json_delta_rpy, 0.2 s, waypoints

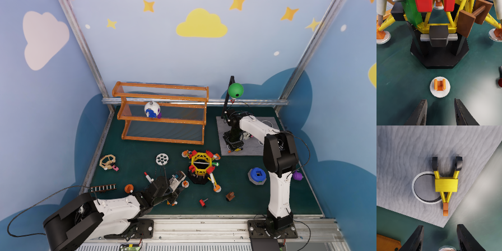R 394 -181 58, 4 -1 -100, -92 -40 -3, 42. L 178 95 45, 53 -62 -59, -76 -65 -1, 37. Camera -138 74 882, 64 -2 -77, 0 -100 2

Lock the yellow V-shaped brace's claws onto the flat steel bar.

{"right": {"position": {"x": -3.1, "y": -0.8, "z": -1.0}, "rotation": {"roll": -0.3, "pitch": 0.8, "yaw": 0.0}}, "left": {"rotation": {"roll": 0.0, "pitch": 0.0, "yaw": -0.1}, "grip": 0.41}}
